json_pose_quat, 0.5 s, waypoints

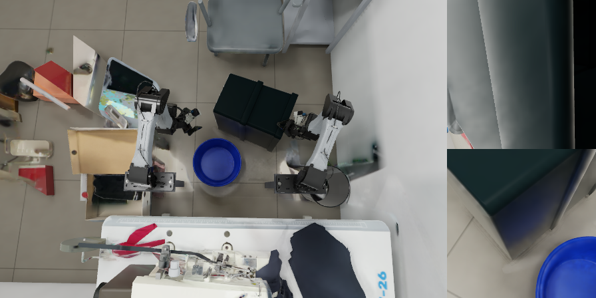R -337 -157 470, -31 69 -66, 90 44 4, 88. L -327 307 430, -41 -64 -65, 34 55 -76, 36. Camera 18 -6 1705, -16 0 -99, -2 100 0
{"right": {"position": [-0.337, -0.157, 0.470], "rotation": [0.339, -0.476, -0.777, -0.233], "gripper": 0.088}, "left": {"position": [-0.327, 0.307, 0.430], "rotation": [0.119, -0.251, -0.873, 0.402], "gripper": 0.036}}

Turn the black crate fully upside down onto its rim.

{"right": {"rotation": [0.340, -0.476, -0.776, -0.234], "gripper": 0.089}, "left": {"position": [-0.329, 0.305, 0.430], "rotation": [0.118, -0.251, -0.874, 0.400], "gripper": 0.032}}
